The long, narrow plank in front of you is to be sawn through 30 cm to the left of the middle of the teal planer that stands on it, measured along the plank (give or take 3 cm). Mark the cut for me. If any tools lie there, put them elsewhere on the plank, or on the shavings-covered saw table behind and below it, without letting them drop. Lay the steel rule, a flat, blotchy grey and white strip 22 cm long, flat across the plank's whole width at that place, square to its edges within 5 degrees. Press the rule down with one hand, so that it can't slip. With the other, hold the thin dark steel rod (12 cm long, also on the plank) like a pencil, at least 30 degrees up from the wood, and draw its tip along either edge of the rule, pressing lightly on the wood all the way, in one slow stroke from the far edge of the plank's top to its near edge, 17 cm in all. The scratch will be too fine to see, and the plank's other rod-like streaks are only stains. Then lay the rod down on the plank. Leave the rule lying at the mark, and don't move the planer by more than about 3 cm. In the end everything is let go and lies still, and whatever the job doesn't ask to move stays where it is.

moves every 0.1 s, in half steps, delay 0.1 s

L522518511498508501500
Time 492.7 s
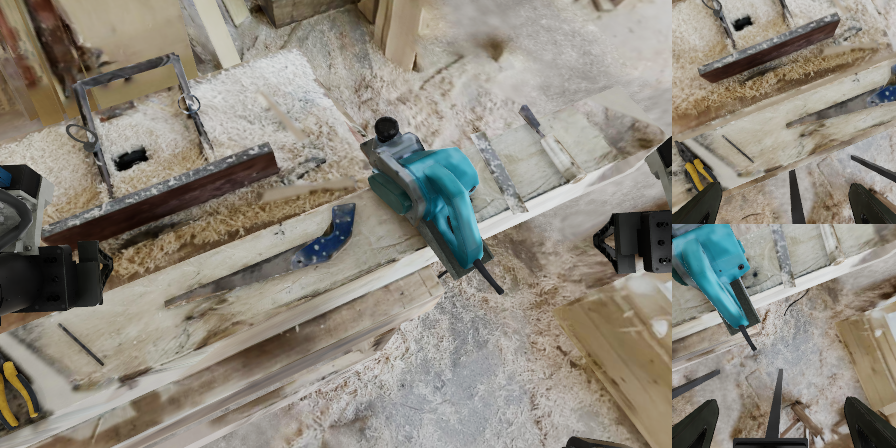C563 R595628311498590544600499506093 L421624302496586550600502504093

L543534523495514503500
L560550530495520503500
L562554531493522502500
L560556530491524504500
L556552529491524504500
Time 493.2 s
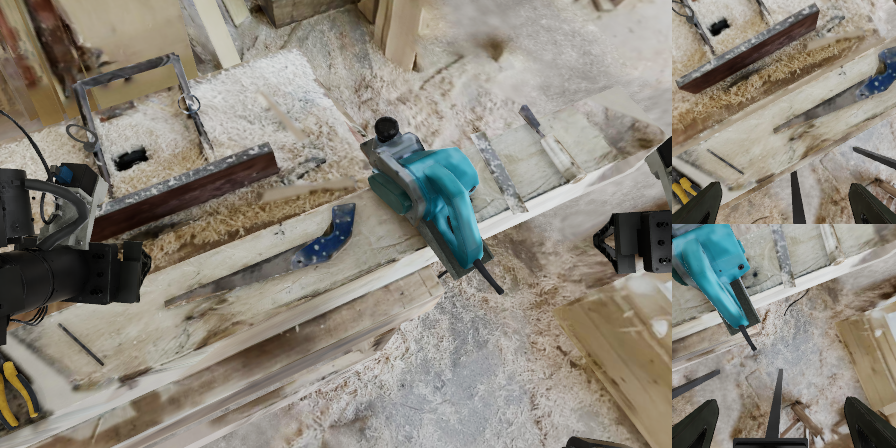C563 R595628311498590544600499506093 L432632308502588548599504488093

L558556529490526505500
L560556530490532507500
L549548525490528505500
L549548525490532507500
L557550527490536507500
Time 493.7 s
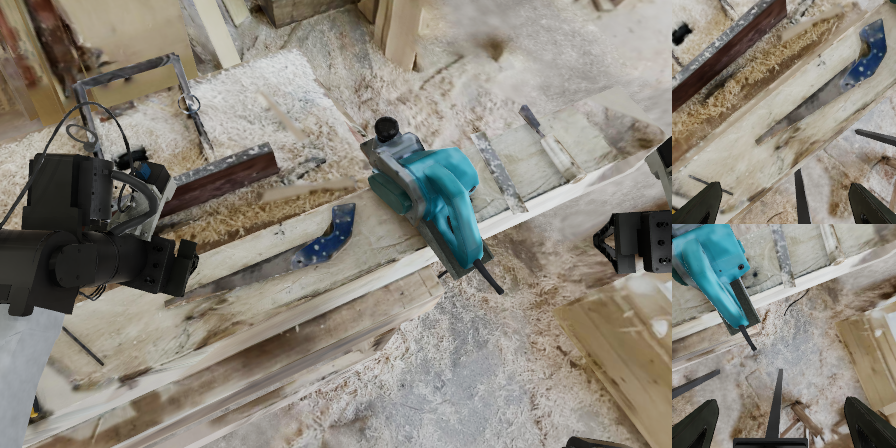C563 R595629311498590544600499506093 L443641313507591541596505471093

L550542523492532506500
L552544523492534506500
L557544527493538504500
L550538523495532503500
L555538526495534503500
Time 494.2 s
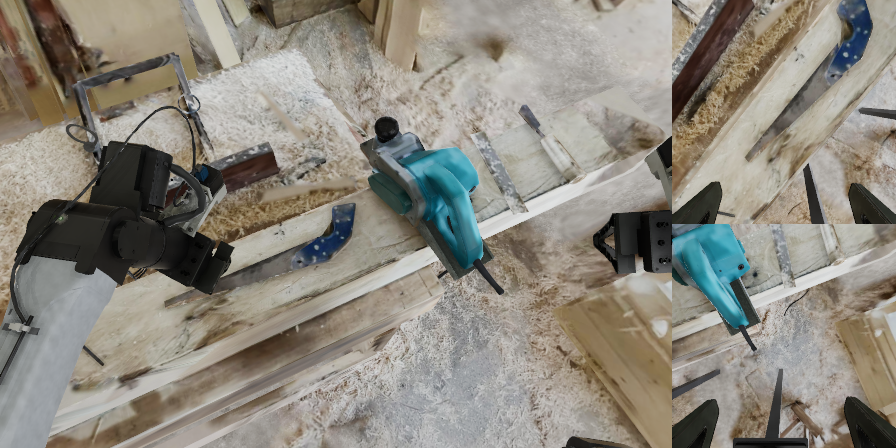C563 R595629311498590544600499506093 L453652318511594531587507451093

L562534531496538501500
L557528527496534501500
L561530532496536499500
L567526536498536499500
L567524536499534498500
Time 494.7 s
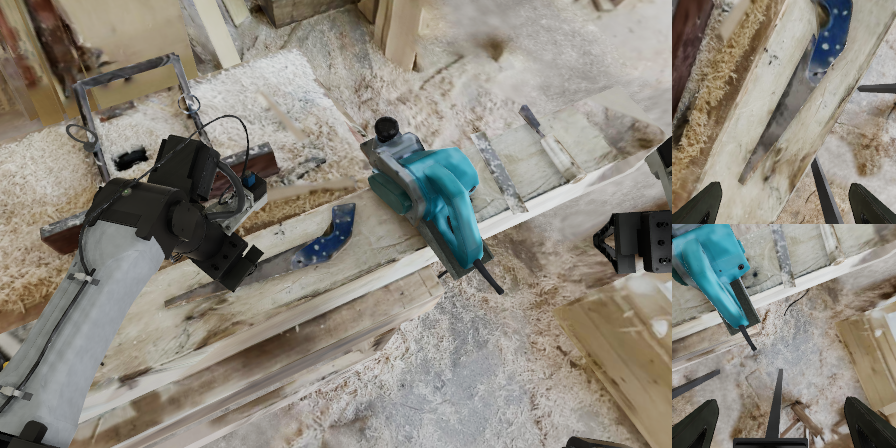C563 R595629311498590544600499506093 L462660323513596523575506434093

L567532534498534499500
L569534537499534498500
L574536538499534498500
L577542537499530498500
L575544536499524496500
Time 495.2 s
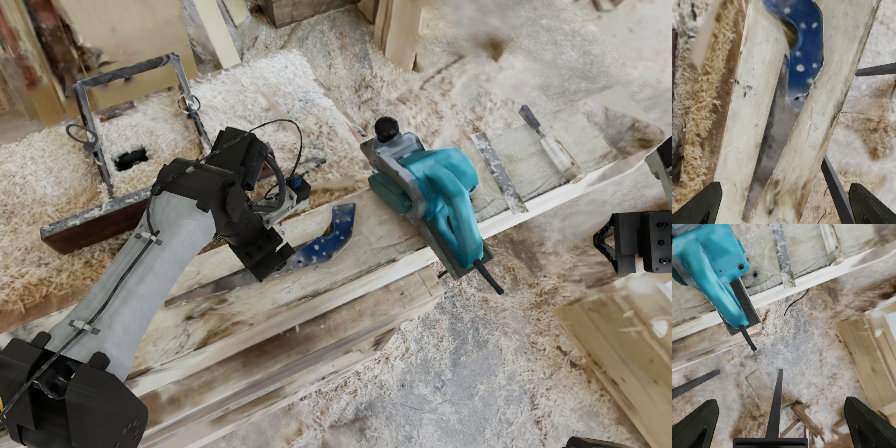C563 R595629311498590544600499506093 L474670328514598515561504421093

L571540535499520496500
L555528526501514496500
L542526521502510494500
L535524516504506495500
L531526515504504495500
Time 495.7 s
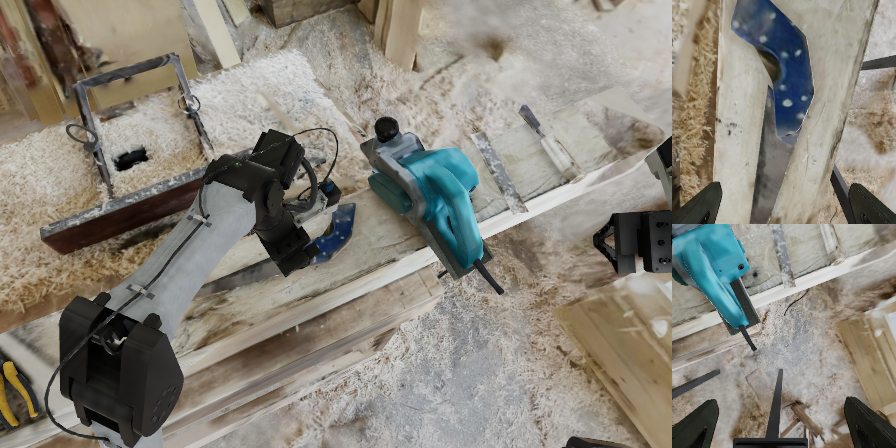C563 R595629311498590544600499506093 L482678333515598514555503416093

L529528508
L522530502
L519532499
L518534497494502498500
L516536494494502498500
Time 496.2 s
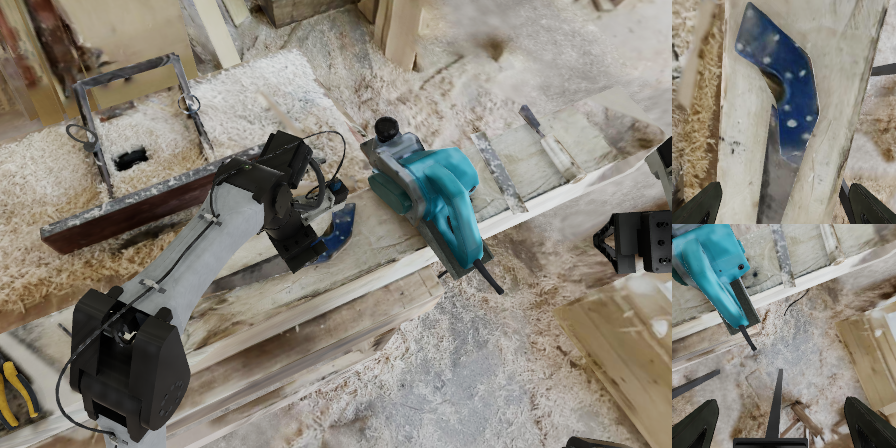C563 R595629311498590544600499506093 L485681336516597516554505416093

L516534494494502498500
L514530494494500498500
L514526494
L512522493
L513520491
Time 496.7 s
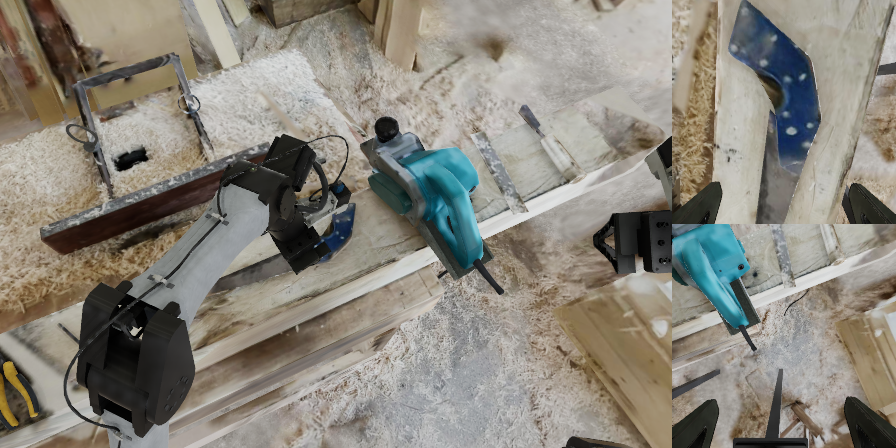C563 R595629311498590544600499506093 L486683336516597516553505416093

L510518493
L510518493
L510518493
L510518493
L510518493
L509516492
L506510493
L505502497
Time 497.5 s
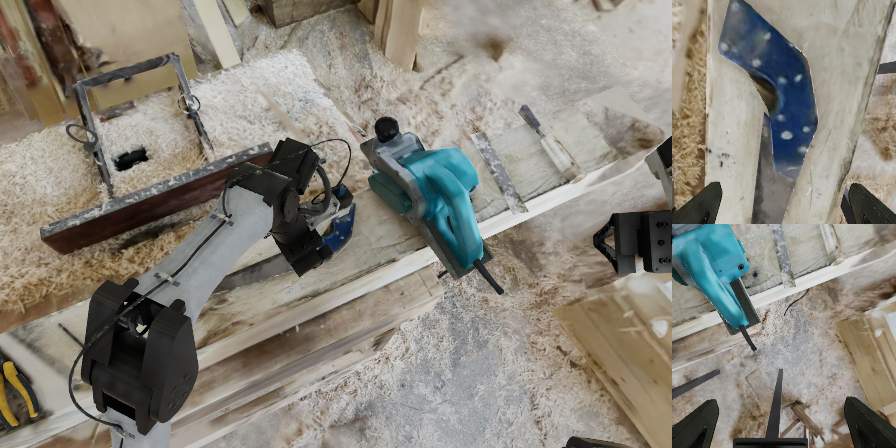C563 R595629311498590544600499506093 L487685335516598514553503416093

L504500499
hold
hold
hold
hold
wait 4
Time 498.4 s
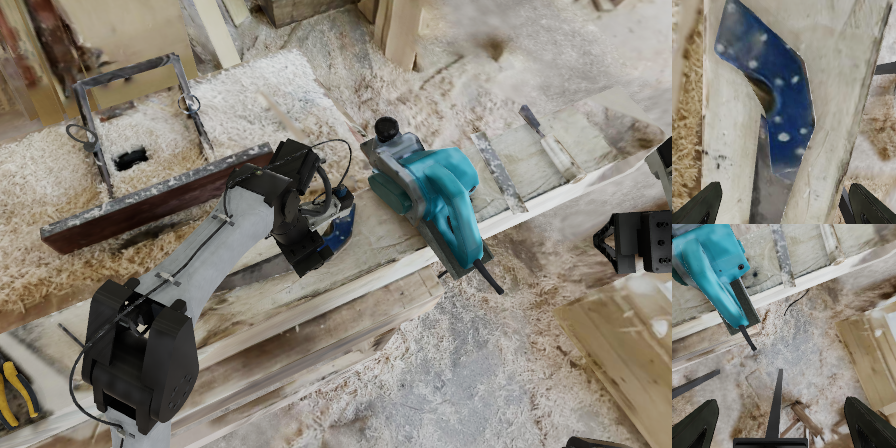C563 R595629311498590544600499506093 L487685335517598514554503416093

L508510502499506502500
L515520504497512503500
L519528508498518506500
L521522514501522504500
L516510517504516501500
L511504520506512500500
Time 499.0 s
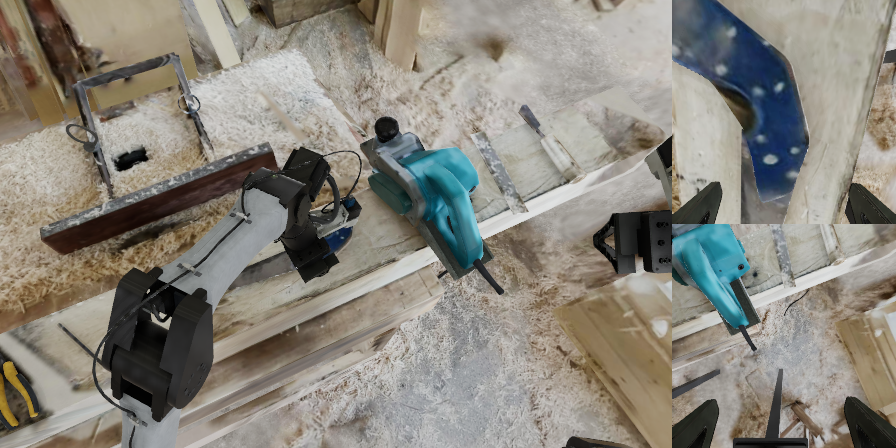C563 R595629311498590544600499506093 L490693334515599508547500412093

L508502517506508500500
L508496517507506498500
L506498514506504500500
L504500514506504500500
L503506511
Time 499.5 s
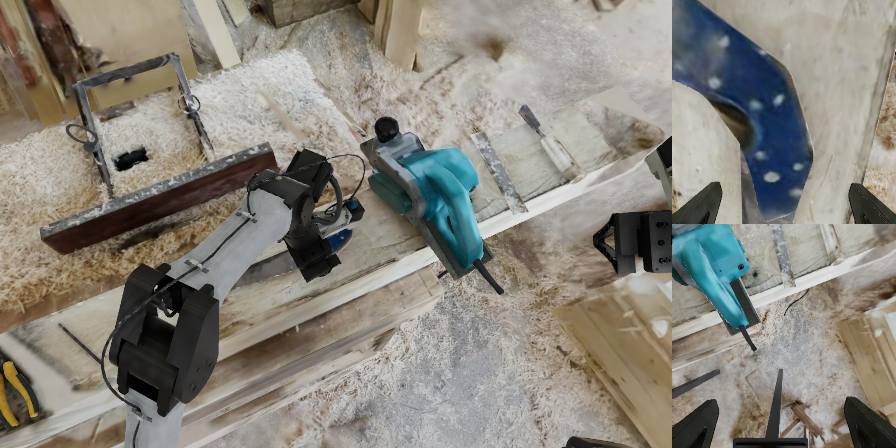C563 R595629311498590544600499506093 L491695336516598509546501411093

L500512508
L499510504
L496508501499504502460
L496506499499504502460
L498502501501504502460
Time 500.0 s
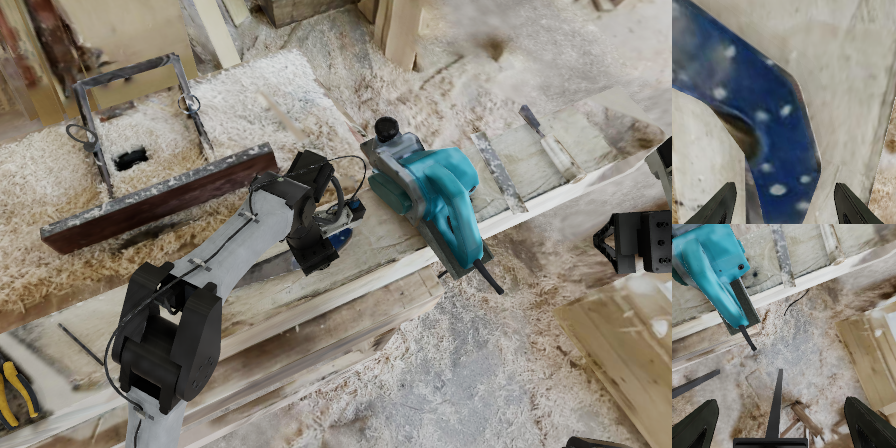C563 R595629311498590544600499506093 L492696337516598510546502411057

L498502499499504502460
L496502499499504502460
L498502499499504502460
hold
hold
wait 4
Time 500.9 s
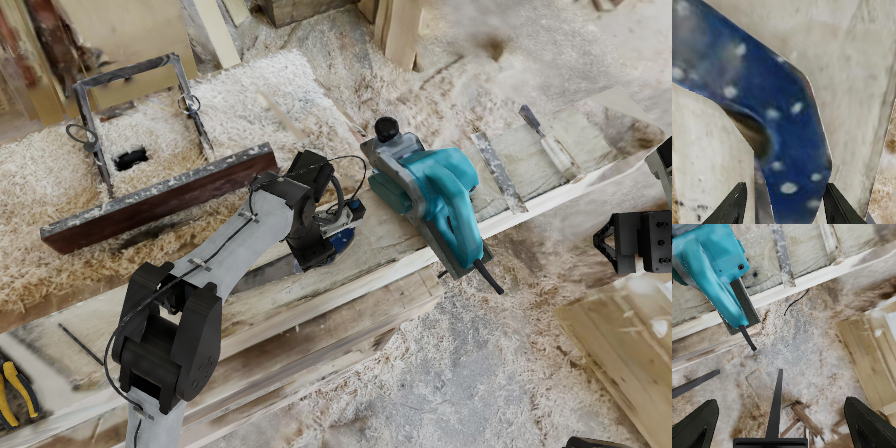C563 R595629311498590544600499506093 L492696337516598510546502411056

hold
hold
hold
hold
hold
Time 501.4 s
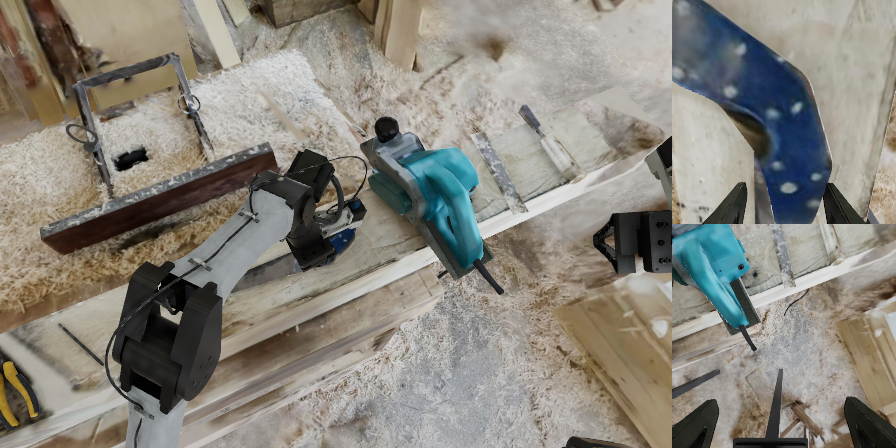C563 R595629311498590544600499506093 L492696337516598510544502410056

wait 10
L498486499
L498470499
L498454501
L499444504505500497460
L495440503506500495480
L493428508510500493486
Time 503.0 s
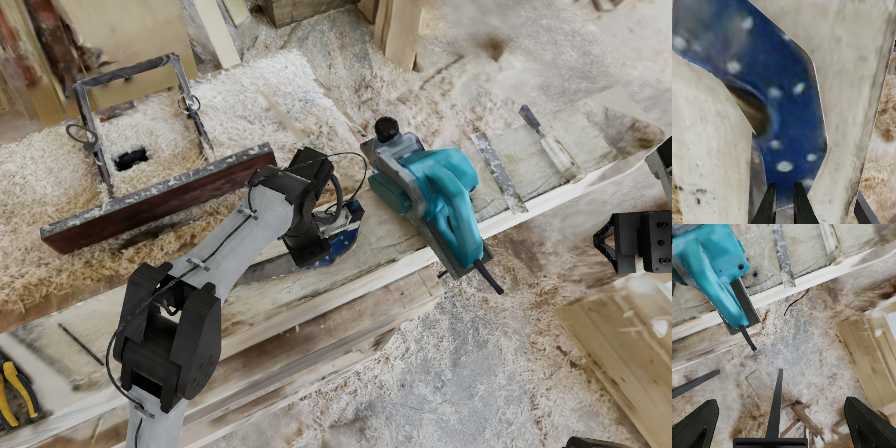C563 R595629311498590544600499506093 L489694334512599505544499410001

L500500500500500500500
L500500500
hold
L501490502
L501490502
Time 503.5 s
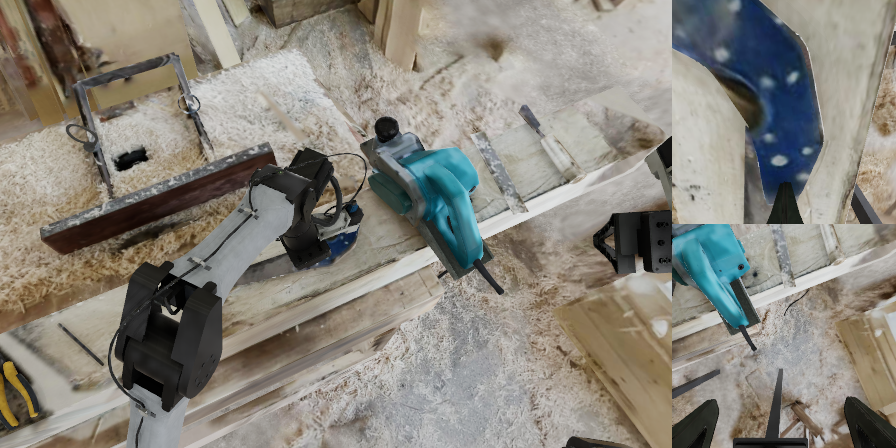C563 R595629311498590544600499506093 L489695333510599503544498410000

L501474502503496497540
L503456505506492495540
L514452515511484491540
L529446529517474486540
L543446539522466481540
L552448542525462478524
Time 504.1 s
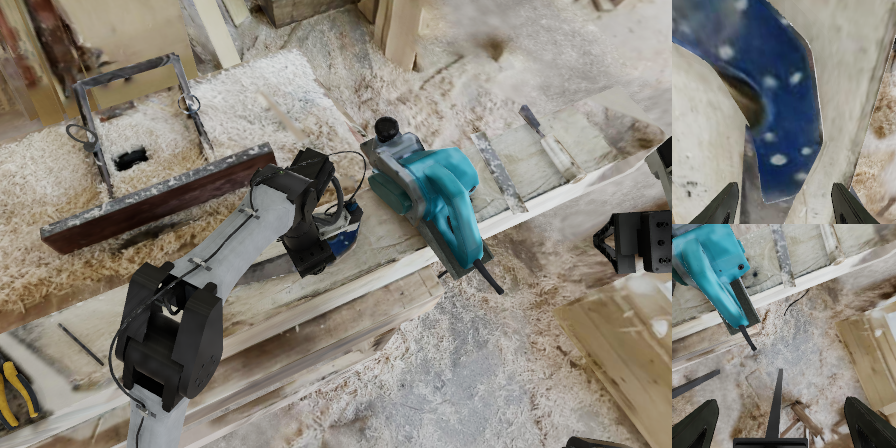C563 R595629311498590544600499506093 L491694334511599505551499414084

L539450532520468481508
L531452523517470484500
L527456520515472486500
L527456520515474486500
L521458512512480487500
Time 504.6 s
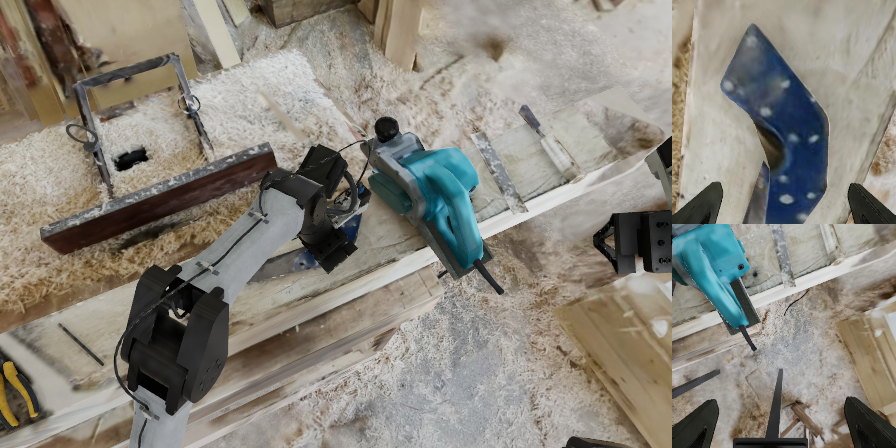C563 R595629311498590544600499506093 L497693340516597517564503423091

L518462511512482489500
L516466511509486490500
L518466511509486490500
L519466514511488491500
L520470516511488491500
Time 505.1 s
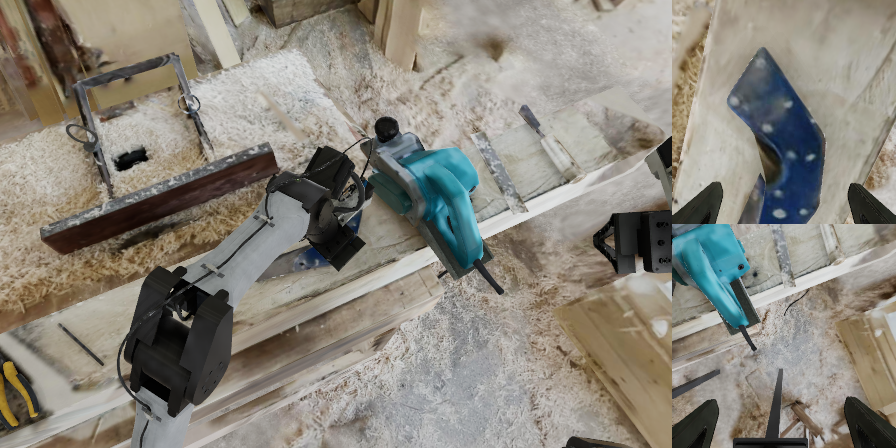C563 R595629311498590544600499506093 L500693341517596521569503428091

L515470513509490492500
L509472511507492492500
L507472510507494492500
L507472510507496492500
L507472510506496493500
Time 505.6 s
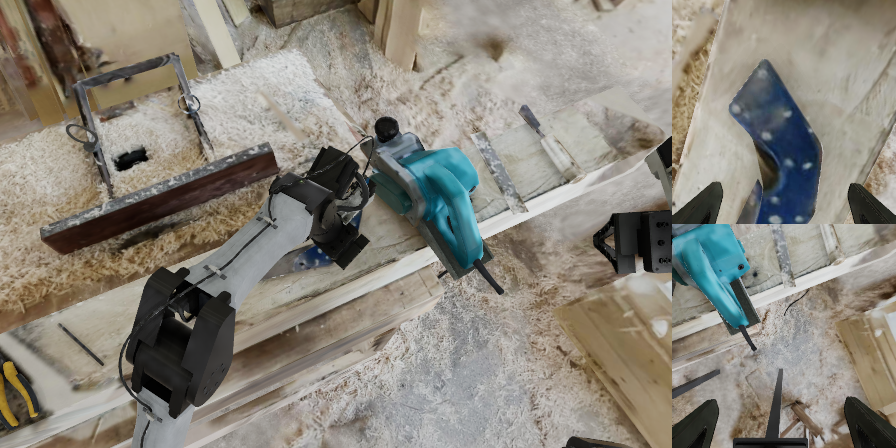C563 R595629311498590544600499506093 L501692342518596522571503430091

L505472510506496493500
L507472510506496493500
L507472510506496493500
L507472510506496493500
L507472510506496493500
L507472510506496493500
L507472510508498494500
L505474510508498494500
L504474507506500495500
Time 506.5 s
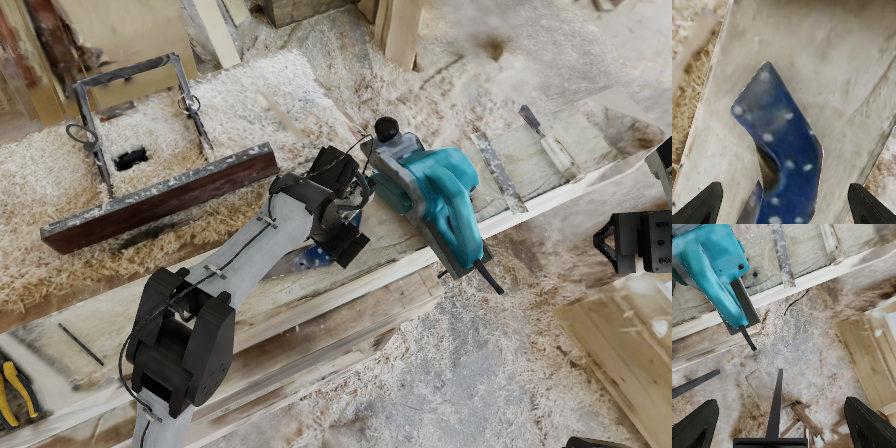C563 R595629311498590544600499506093 L501692343518596523572503431091

L503476503506500495500
L503476503506500495500
L503476503
L501476502
L501476502
L501476502
L501476502
L501476502
L501478502
L502478501
L500482500
L501486498
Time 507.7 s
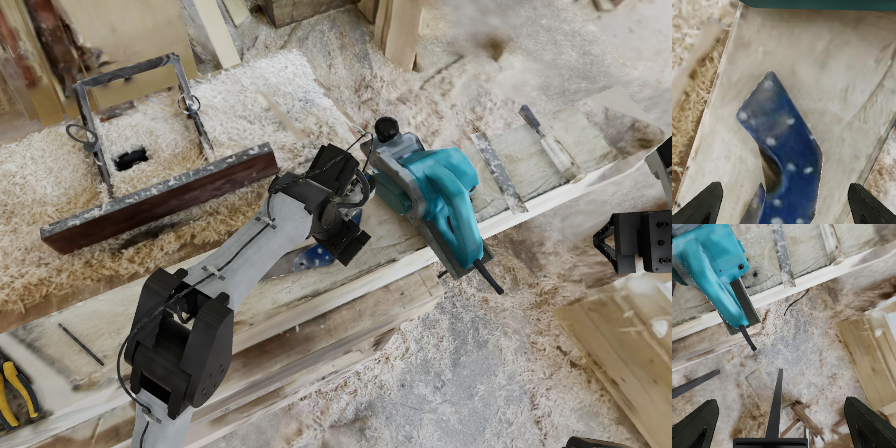C563 R595629311498590544600499506093 L502691343519595525572504431091

L501488498
L501488498
L501494498
L501500498
L499504496
L496512491
L495516490
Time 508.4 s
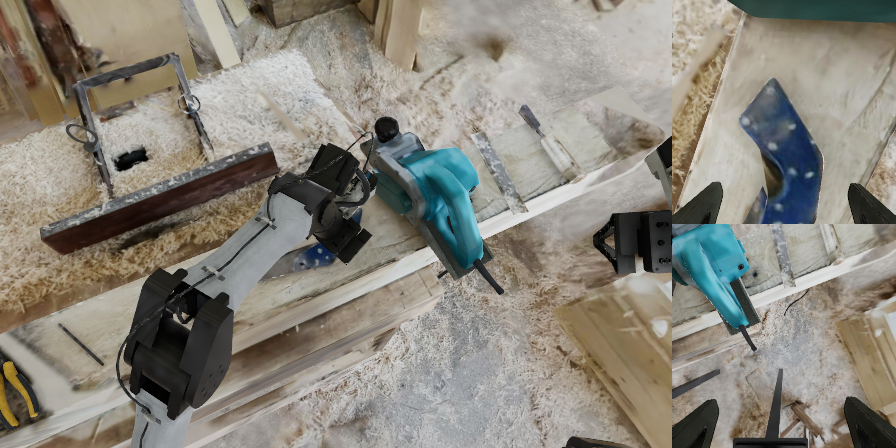C563 R595629311498590544600499506093 L502692344520594526572504431091

L496514491
L496516491
L496518491
L495520490
L495522488
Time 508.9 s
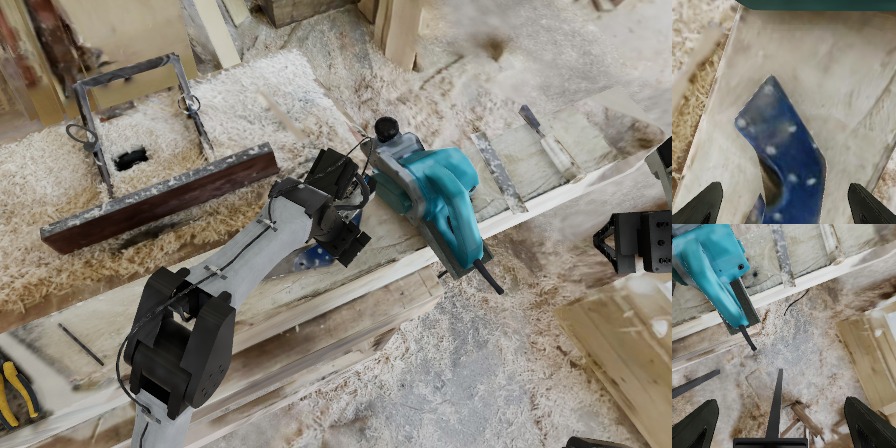C563 R595629311498590544600499506093 L502693344520594527572504431091

L495524488
L495524488
L495526488
L495530488
L494530486493500502500
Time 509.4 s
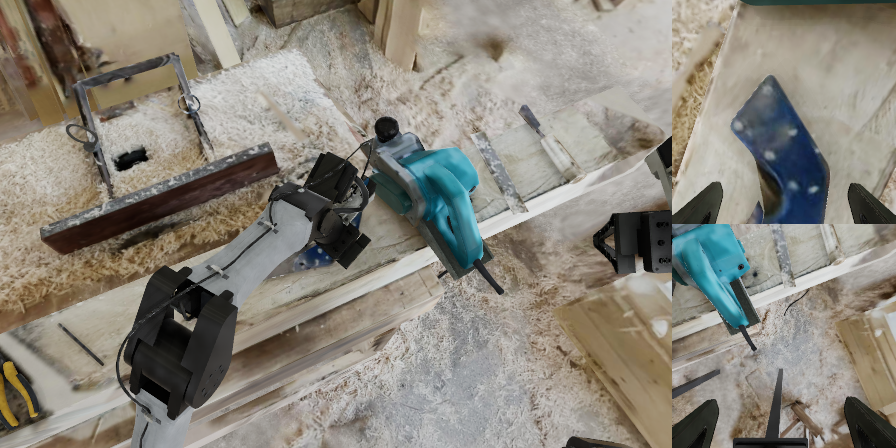C563 R595629311498590544600499506093 L502696344521594528572504431091

L493530488493500502500
L494534486493500502500
L494538486493500502500
L492542483493500502500
L492544483493500502500
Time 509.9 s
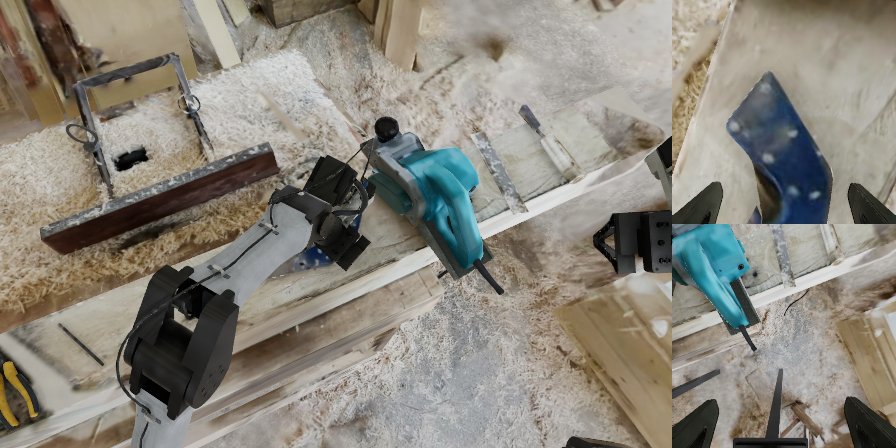C563 R595629311498590544600499506093 L502697344521593529572505431091

L490542483493500504500
L492542483493500504500
L492544485493500504500
L490546483491500504500
L491548481491500504500
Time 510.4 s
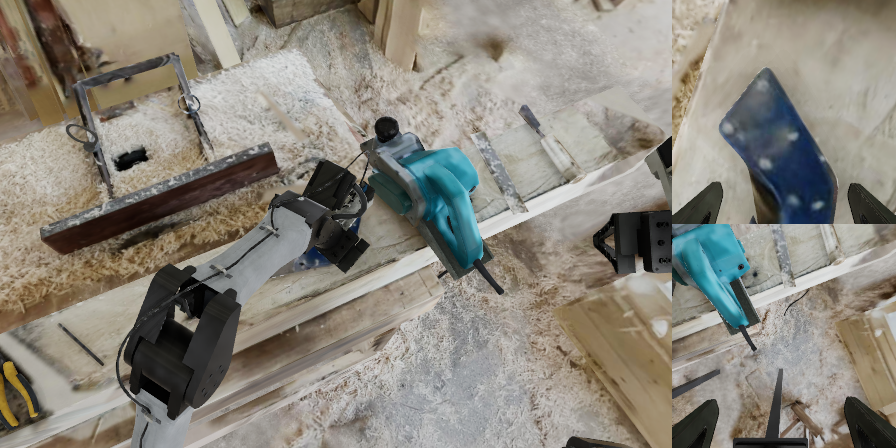C563 R595629311498590544600499506093 L502699344521593529572505431091

L491552481491500504500
L490554478490500505500
L486560475488500507500
L500500500500500500500
L500500500
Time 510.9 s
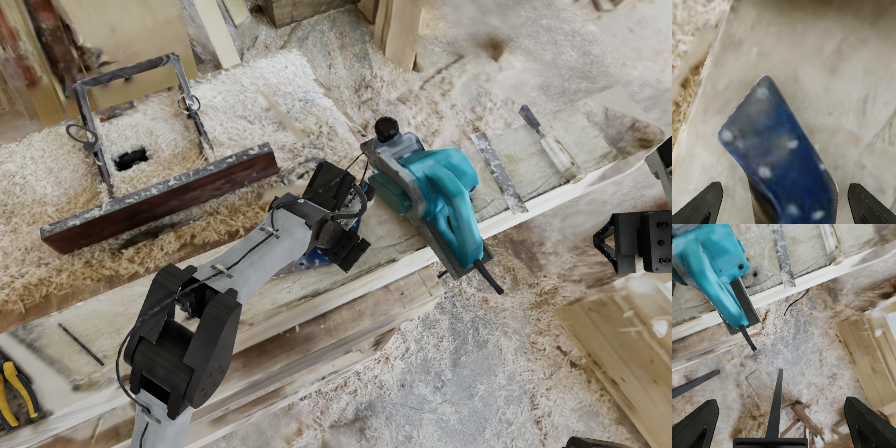C563 R595629311498590544600499506093 L503699345523592531572504431091

hold
hold
L500502500500500500460
L500502500500500500460
L501502498500500500460
L501502498498500499460
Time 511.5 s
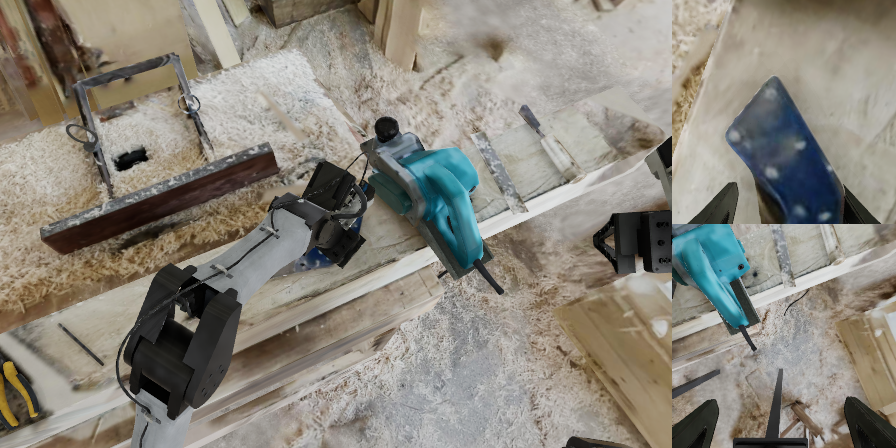C563 R595629311498590544600499506093 L503699345523592531573505431069

L501502498498500499460
L501502498500500500460
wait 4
L501486498
L501470498
L501454498
L502440501
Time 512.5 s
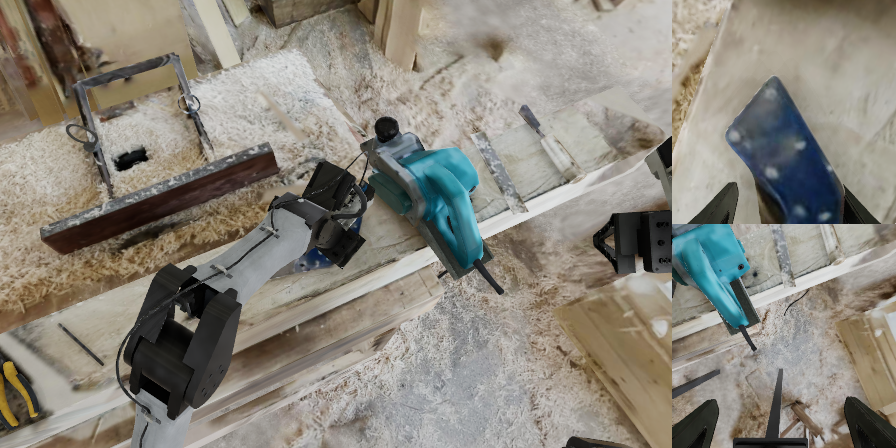C563 R595629311498590544600499506093 L502699344522593529573504431069

L504426507
L509414513507500496490
L513418520512500493490
L514428523513500491490
L511440518512500493490
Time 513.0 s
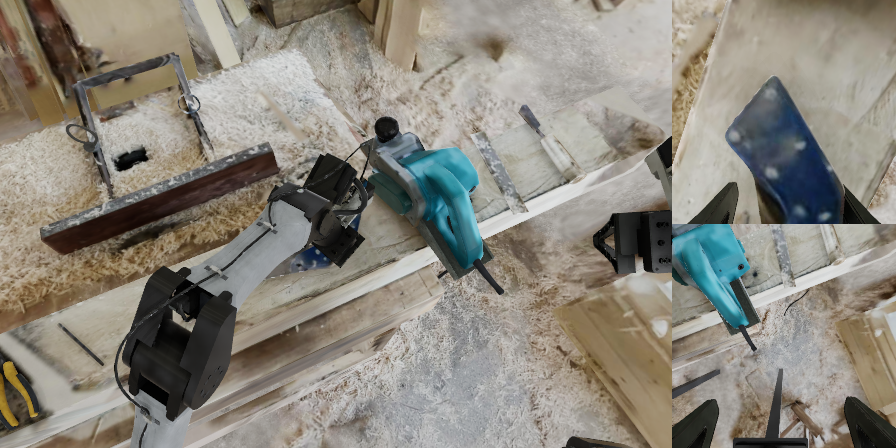C563 R595629311498590544600499506093 L502694343520594526573503431069

L511448514510500495490
L509450513510500495490
L509450513510500495490
L509450513510502495490
L508450515510502495490
L510450515510502493490
L510450515510502493490
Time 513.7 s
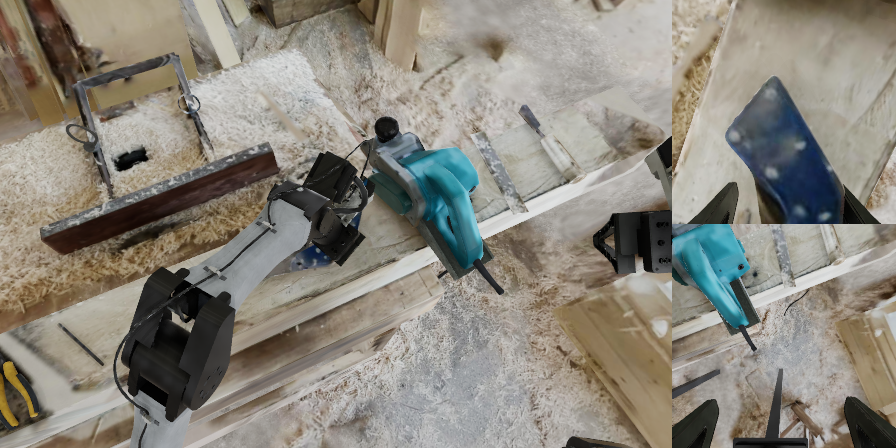C563 R595629311498590544600499506093 L502694343520594526573503431069

L510450515510502493490
L510450515510502493490
L510450515510502493490
L510450515510502493490
L509454513510502495490
L506466508507500496490
L503484503
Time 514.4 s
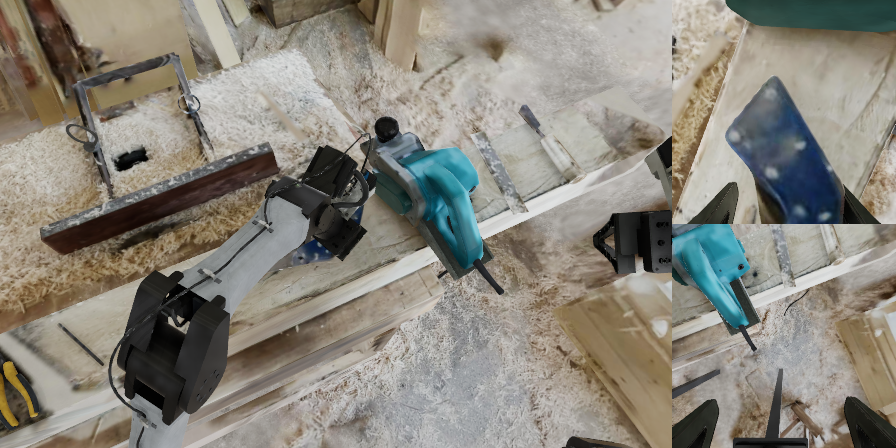C563 R595629311498590544600499506093 L503688345523592531573504432069

hold
L501506498
L501506498
L500506500
L501506498
L501506498
L501506498
L501506498
R499516525500498500470 L474500490498494501490
R500532550498496499470 L446494484498488501490
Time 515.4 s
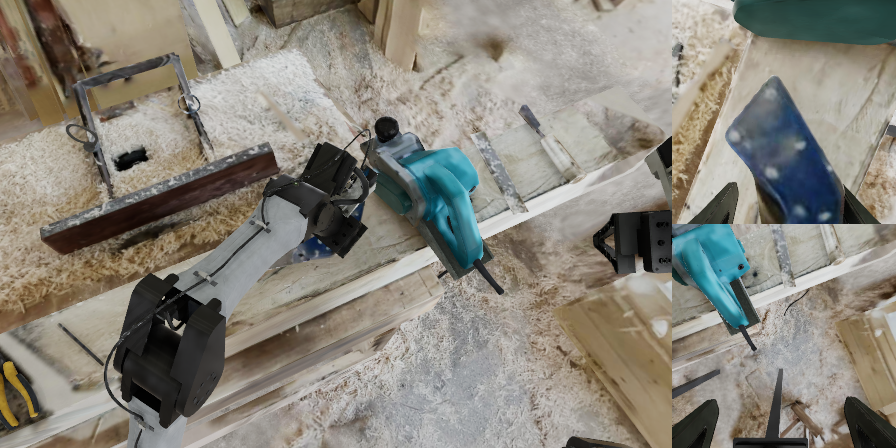C563 R595629311498589545600499506078 L503687345523592531573505432069

R499544560496496499486 L431490478498484501490
R496552563494494500500 L417492478500478500490
R494550565496494499500 L409500478498472501490
R495544559496494499500 L412510474495472503490
R493548558494492498500 L412516474494468505490
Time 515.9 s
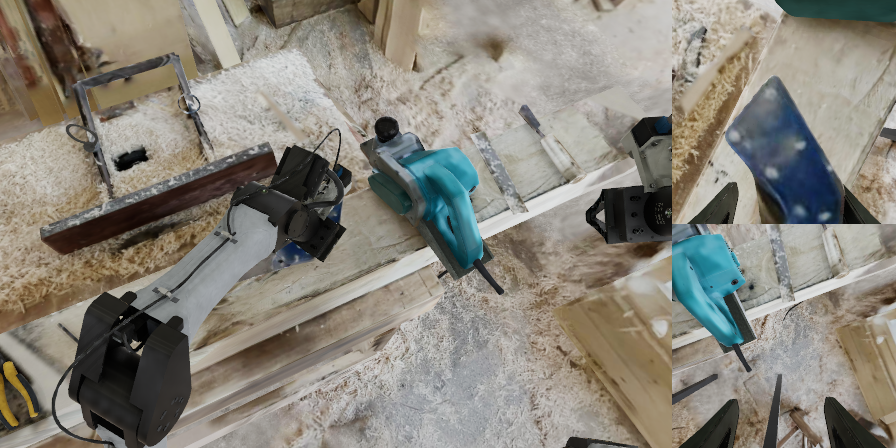C563 R596638325497590543600500508064 L490682341522591534580503440069

R494548565496490499500 L410518474494464505490
R494544563497490497500 L412518472494464505490
R494544565497488497500 L409518476494462505490
R492538571499486498500 L408520473494462505490
R494528571503488497500 L414522475494464505490
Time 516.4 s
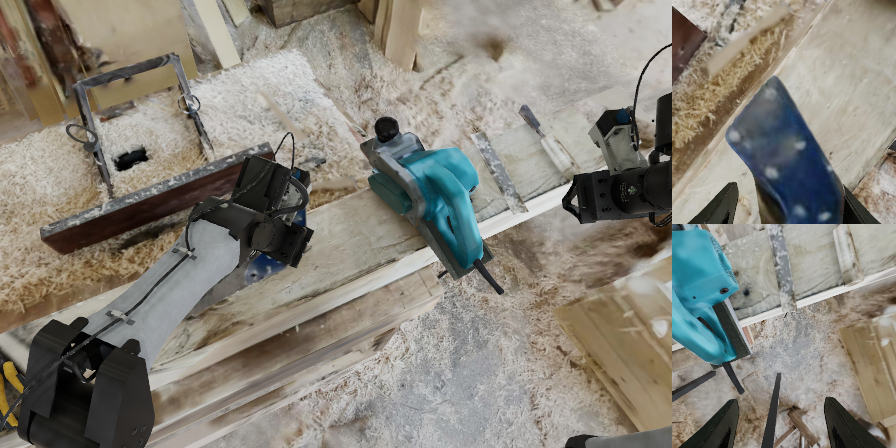C563 R596650337496593538599500511064 L476680337515591538590503457069

R493524575505486497500 L410524472494462505490
R490522576504486499500 L408526471494462505490
R491520574504486499500 L413526470494464505490
R488526576504486499500 L408526471494464505490
R487528580504486499500 L407526469494464505490
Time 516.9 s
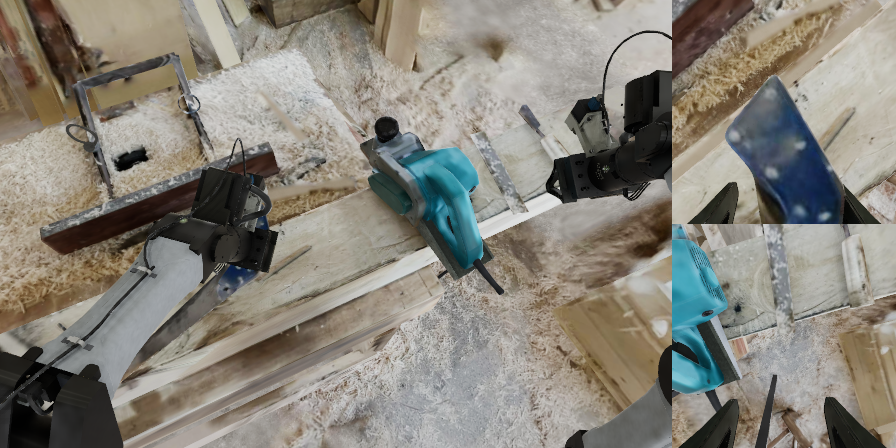C563 R597658350495593535599499516064 L461680333507591540597502477069

R486524577504486499500 L411528468494466505490
R486528577504486501500 L411530468494470507490
R485530581504486501500 L412534466493472504490
R486526575504486501500 L416536465493476504490
R483534572504488501500 L420548466493482504490
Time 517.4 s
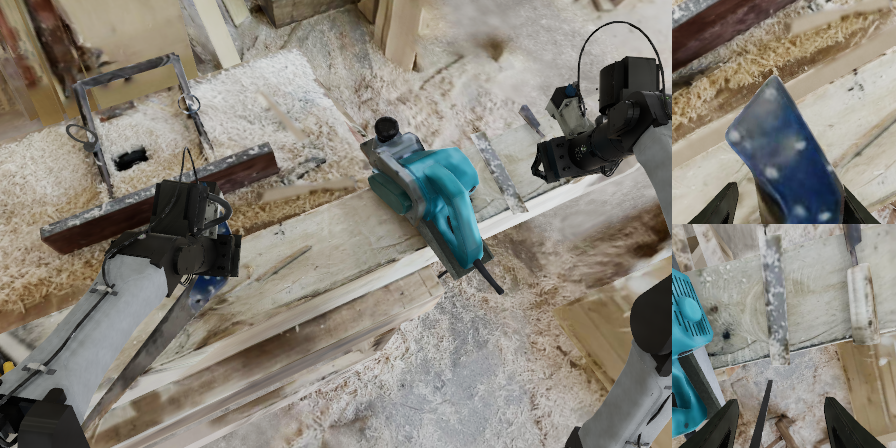C563 R597667366494594535598498521064 L445680330500591541600502495069

R482538570502488501500 L427562466493488504490
R481536565502488501500 L435568466490492505490
R479548558501490502500 L456574466488498505490
R477554550503492503500 L478574475489502503490
R475552545503494503500 L488574476489502503490
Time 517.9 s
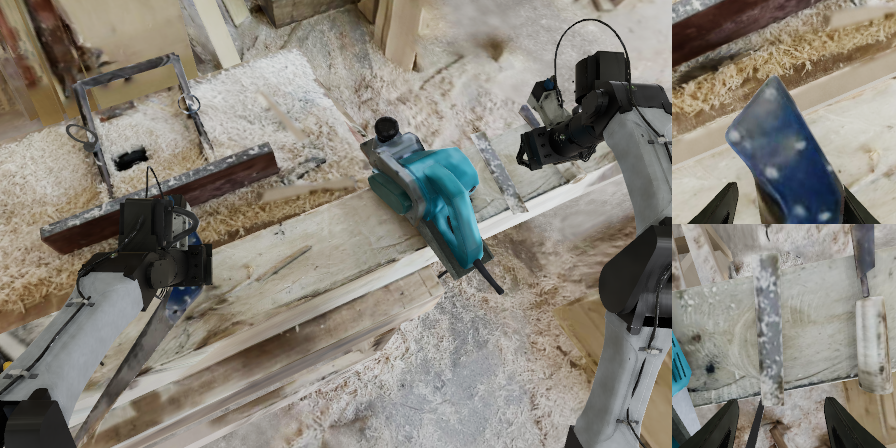C563 R596678377494594533597498524064 L434686328496590544600504502069

R477532535504494501500 L491570472485502502490
R476524526506494502500 L492572471483500501490
R479520521508496502500 L491570472483500501490
R478526512 L491570472483500501490
R478534498 L492568471481500501490
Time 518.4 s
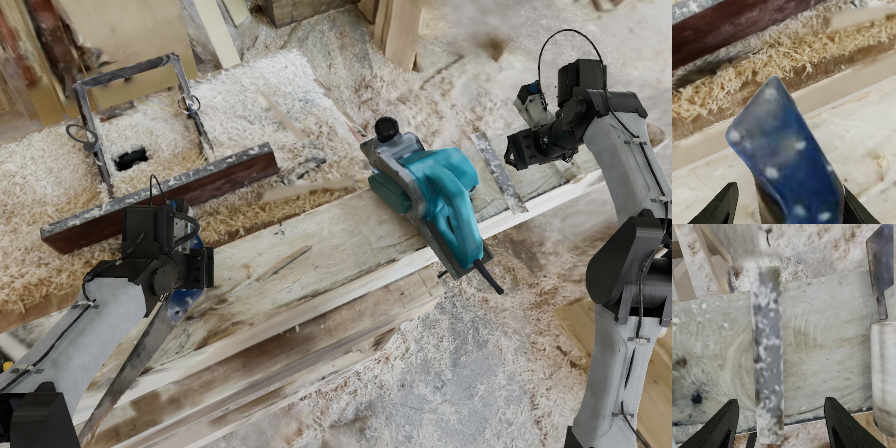C563 R594685381493593535597497525064 L434689329496589545600504501069

R480526498 L492566471481500501490
R481520501 L490564470483500501490
R483518501 L489564472483500501490
R483516501 L490564470483500501490
R481518501 L492564471483500501490
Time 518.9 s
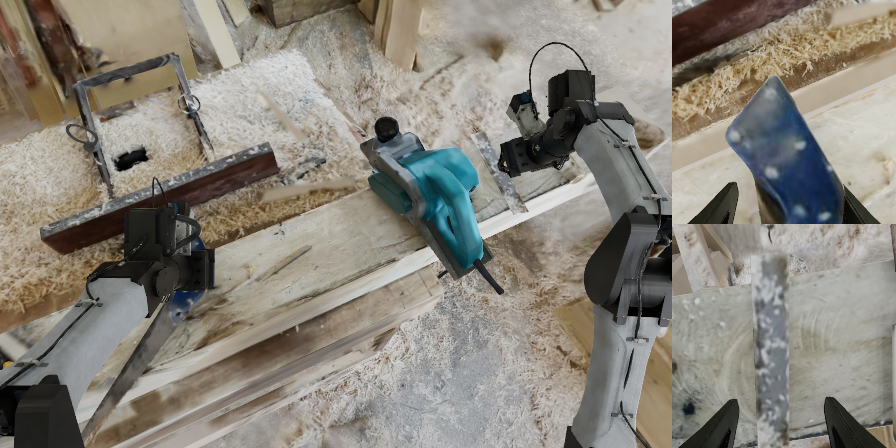C563 R593690381493593535596498526064 L434691329496589545600504501069

R482514499 L492560471483500501490
R484508499 L492558471483500501490
R487504500 L492558471483500501490
R489500503 L492556471483500501490
R489500503 L492556471483500501490
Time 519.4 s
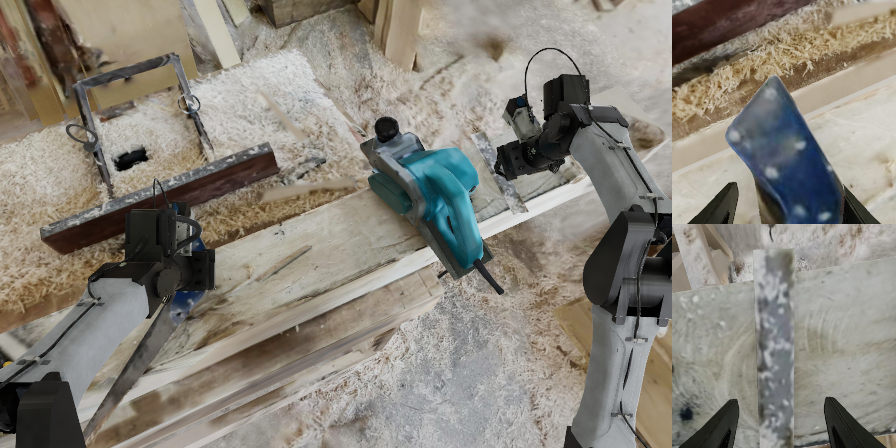C563 R592691381493594534596498527064 L434692328496589545600504501069

R489500503 L492556469483500501490
R489500501 L492556471483500501490
R489500501 L492556471483500501490
R489500501 L492556471483500501490
R489500503 L492556471483500501490
R489500503 L492556471483500501490
R489500503 L493546473485500502490
R489500503 L496524484491500502490
R489498503 L497506497
R489500503 L496502499
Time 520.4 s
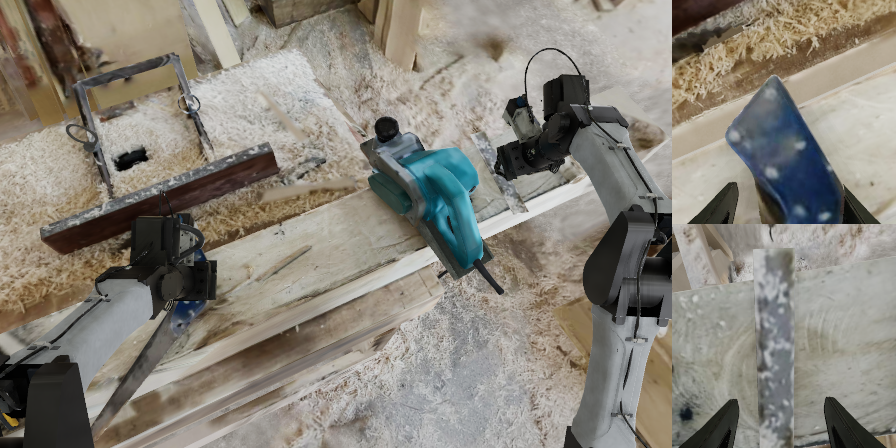C563 R592691381493594534596498527064 L434698325496592539600505500069

R489500503 L496502499
R489500503
R489500503
R489500503
R489500503
R489500503
R489500501
R492500500
R496500499
hold
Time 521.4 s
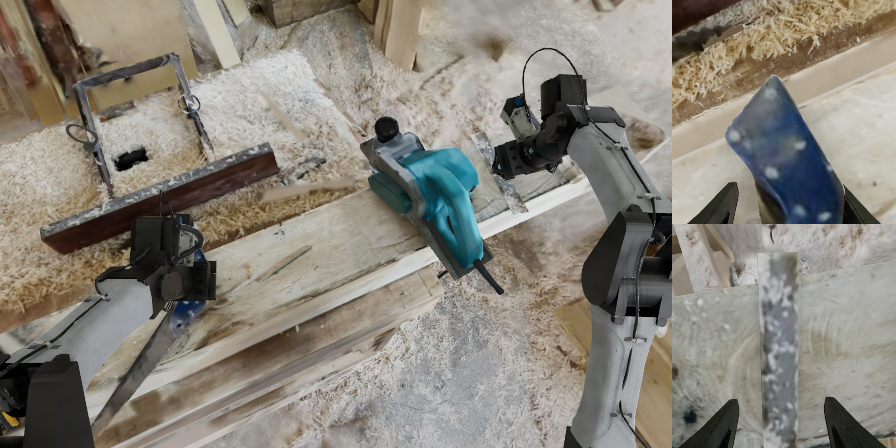C563 R591691381492593535596498527064 L433699325496592538600505500069

hold
R498506499
R496512501
R496514499
R496516499
R496520499
